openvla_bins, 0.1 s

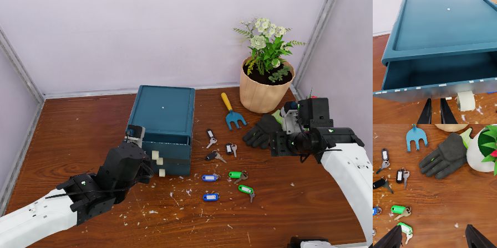R 286 60 748, -5 10 99, 100 -4 5, 71. L -126 87 705, 16 -30 94, 98 16 -11, 13. Camera 776, 0 -65 -76

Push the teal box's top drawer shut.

128 128 128 128 128 128 201 129 124 133 130 126 126 33
